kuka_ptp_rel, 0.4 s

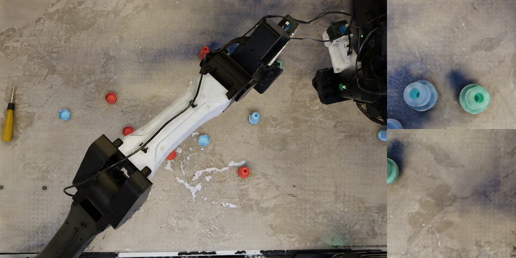R joints 1 98 68 -35 -4 -10, 397 -284 84, 39 7 -92, 20 -98 1, 39. L joints -46 147 131 -35 0 -1, 452 -158 63, 44 -45 -78, -72 -70 0, 25. Camera 155 11 752, 21 -1 -98, -2 -100 1

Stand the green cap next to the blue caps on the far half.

R: PTP_REL {A1 -0.05, A2 0.35, A3 -0.64, A4 1.09, A5 -0.09, A6 0.00}
R: GRIP(39.7)
L: PTP_REL {A1 -0.21, A2 1.21, A3 -1.26, A4 1.17, A5 -0.42, A6 -0.31}
L: GRIP(14.5)
